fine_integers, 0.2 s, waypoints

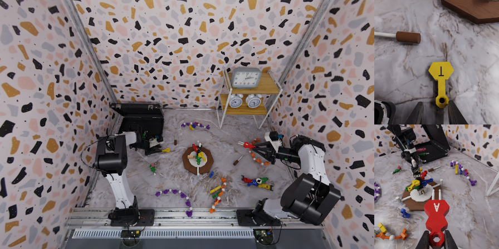R 256 -284 238, 45 81 -37, 86 -50 -5, 15. L 372 215 25, 16 -70 -70, -98 -18 -5, 30. Camera -129 62 879, 64 -2 -77, 0 -100 2
25620,-28383,23807,-19292,-10633,-12650,1471,37207,21541,2521,19249,-16475,8626,2953

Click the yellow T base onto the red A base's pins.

25621,-28381,23813,-19302,-10637,-12633,0,36831,21291,1653,19343,-16419,8392,2954
